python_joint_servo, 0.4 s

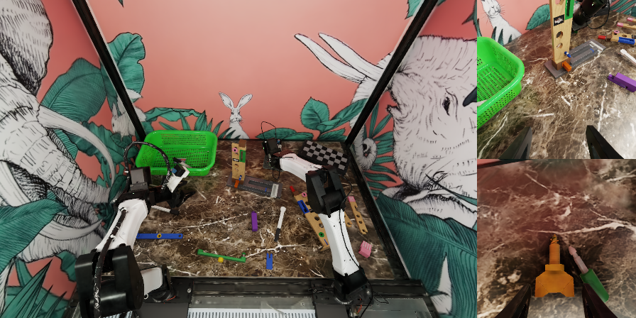R joints 24 139 108 -28 20 30, 557 -130 31, 58 -14 -80, -22 -97 0, 52. L joints 13 71 45 -26 49 45, 315 243 181, 55 -65 -52, -77 -64 -1, 55. Camera -122 54 879, 64 0 -77, 1 -100 1
right.servo_j([0.418, 2.422, 1.890, -0.488, 0.353, 0.523])
right.gripper.move(0.052)
left.servo_j([0.223, 1.242, 0.779, -0.452, 0.853, 0.786])
left.gripper.move(0.055)

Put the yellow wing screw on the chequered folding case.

right.servo_j([0.410, 2.453, 1.908, -0.478, 0.334, 0.513])
left.gripper.move(0.056)
